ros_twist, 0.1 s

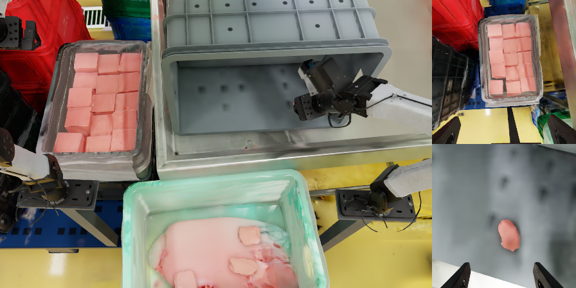R 251 -245 79, 47 19 -86, 39 -92 1, 66. L 270 486 277, 48 1 -88, 1 -100 -1, 95. Camera -317 7 938, 45 0 -89, 3 -100 2

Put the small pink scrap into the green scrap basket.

right_twist: {linear: {x: 0.006, y: -0.010, z: -0.003}, angular: {x: -0.01, y: -0.01, z: -0.03}}
right_gripper: {position: 0.064}
left_twist: {linear: {x: 0.000, y: 0.000, z: 0.000}, angular: {x: 0.00, y: 0.00, z: 0.00}}
left_gripper: {position: 0.095}
